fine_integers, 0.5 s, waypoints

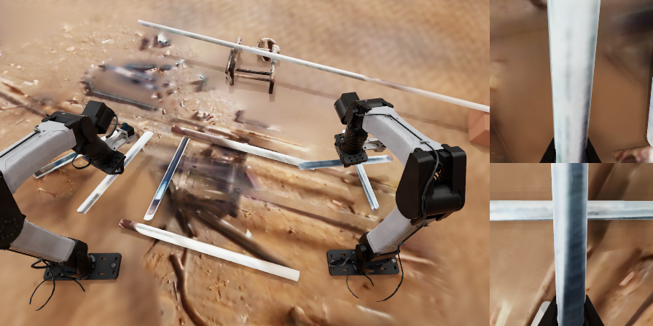R 290 -378 85, -3 -15 -99, -99 -15 5, 22. L 270 328 83, 4 -6 -100, -50 -87 3, 22. Camera -125 -35 864, 47 -3 -88, -2 -100 2
28979,-37809,8506,22824,-19579,1082,2157,27003,32759,8337,29929,-7935,865,2175

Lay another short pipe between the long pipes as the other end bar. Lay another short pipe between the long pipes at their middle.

21365,-27017,9507,28139,-11322,2946,30,23601,14150,8764,30658,-5786,1170,0
